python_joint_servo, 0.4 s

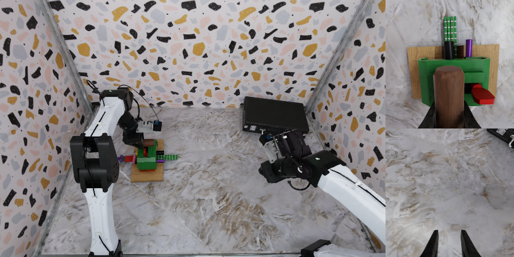R joints 24 68 57 -47 0 0, 276 -189 174, 48 20 -85, 39 -92 1, 28. L joints 0 126 117 -79 16 88, 431 264 117, 3 -29 -96, -100 -3 -2, 30. Camera -136 88 848, 66 -4 -75, -2 -100 3
right.servo_j([0.420, 1.187, 0.988, -0.823, -0.005, -0.007])
right.gripper.move(0.028)
left.servo_j([-0.007, 2.205, 2.035, -1.385, 0.284, 1.533])
left.gripper.move(0.030)

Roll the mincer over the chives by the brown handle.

right.gripper.move(0.029)
left.servo_j([-0.002, 2.285, 2.179, -1.475, 0.284, 1.537])
left.gripper.move(0.000)
